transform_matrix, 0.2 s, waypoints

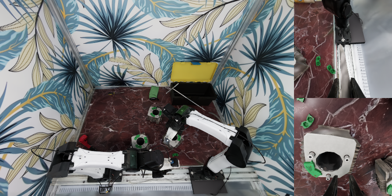R 216 -104 137, 7 4 -100, 56 83 7, 19. L 9 -54 163, -4 -76 -64, -100 4 1, 17. Camera -102 69 880, 62 -2 -78, -2 -100 1
right matrix: -0.828 0.556 0.069 0.216 0.559 0.828 0.044 -0.104 -0.033 0.075 -0.997 0.137; gripper: 0.019
left matrix: -0.019 -0.999 -0.043 0.009 -0.643 0.045 -0.765 -0.054 0.766 0.013 -0.643 0.163; gripper: 0.017

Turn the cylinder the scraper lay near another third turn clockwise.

right matrix: -0.857 0.511 0.069 0.213 0.515 0.854 0.067 -0.093 -0.024 0.093 -0.995 0.141; gripper: 0.020
left matrix: -0.019 -0.999 -0.043 0.009 -0.643 0.045 -0.764 -0.054 0.765 0.013 -0.643 0.163; gripper: 0.000
